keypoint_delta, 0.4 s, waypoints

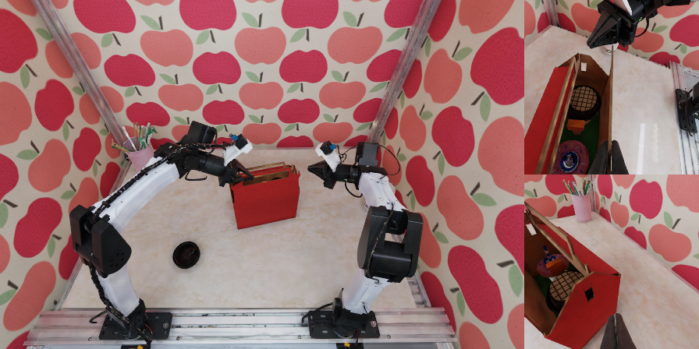R 156 643 569, -80 36 48, 52 0 86, 0. L -50 582 486, 85 52 6, 21 -23 -95, 3. Camera 861, -1 76 65, 100 2 0

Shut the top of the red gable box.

R500500500 L500513512495506528496498520
